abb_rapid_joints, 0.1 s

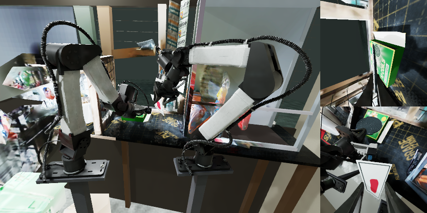R joints 36 60 57 -57 -2 22, 204 -76 180, 39 32 -86, 29 -93 -22, 43. L joints -34 92 29 35 -19 81, 362 50 76, 87 -20 -45, -43 12 -89, 8. Camera -415 -2 407, 92 -12 -37, -11 -99 5
T_ROB_R: MoveAbsJ [35.9,59.8,57.0,-57.0,-1.9,22.1], vmax, fine, tool0;
T_ROB_R: g_MoveTo 43.4;
T_ROB_L: MoveAbsJ [-33.9,92.4,29.4,34.7,-18.5,81.3], vmax, fine, tool0;
T_ROB_L: g_MoveTo 7.8;

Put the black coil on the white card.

T_ROB_R: g_MoveTo 40.8;
T_ROB_L: MoveAbsJ [-33.4,91.9,30.0,35.0,-18.4,82.2], vmax, fine, tool0;
T_ROB_L: g_MoveTo 0.8;
